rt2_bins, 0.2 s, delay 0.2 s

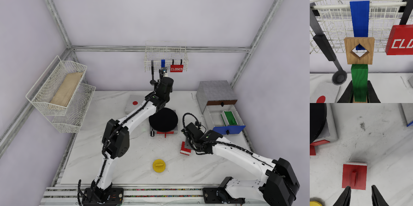R 237 -164 113, 43 -5 -90, -21 -98 -5, 33. L 549 -1 309, 98 -1 -21, -1 -100 0, 17. Camera -126 54 890, 65 -1 -76, 0 -100 1

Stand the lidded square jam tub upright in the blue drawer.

0 126 133 129 129 133 126 160 128 128 128 128 128 128 254
